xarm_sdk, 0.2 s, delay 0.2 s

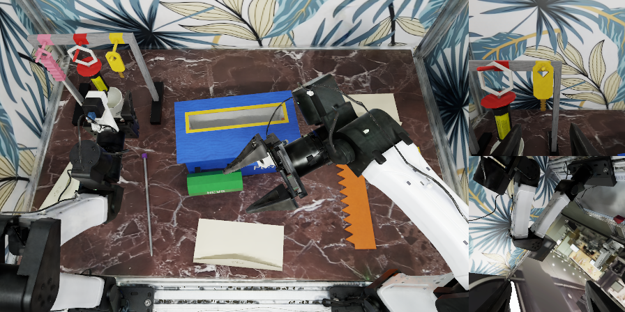R 172 -2 344, -41 88 -24, -66 -46 -60, 77. L 425 277 232, 99 -3 10, -3 -100 0, 52. Camera 3 1 867, 40 2 -92, 0 -100 -2
right.set_servo_cartesian([171.6, -1.8, 344.0, -111.7, 50.0, 7.8])
right.set_gripper_position(690)
left.set_servo_cartesian([424.8, 276.6, 232.3, 2.7, -84.1, 175.6])
left.set_gripper_position(466)

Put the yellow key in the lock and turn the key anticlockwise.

right.set_servo_cartesian([171.6, -1.9, 343.9, -111.7, 50.0, 7.8])
right.set_gripper_position(692)
left.set_servo_cartesian([422.7, 278.4, 238.9, -0.1, -83.6, 179.2])
left.set_gripper_position(461)
